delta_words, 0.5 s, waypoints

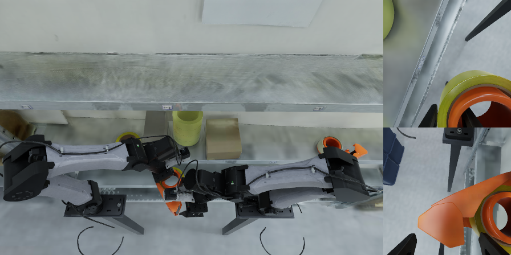R -18 770 165, -62 79 -6, -12 -2 99, 75. L -67 802 284, 33 93 14, 40 -1 -92, 30. Camera 869, 2 86 51, 100 -2 0

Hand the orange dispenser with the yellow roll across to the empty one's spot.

R left 12 down 19 near 5 tipaway 0 open 1 L close 30
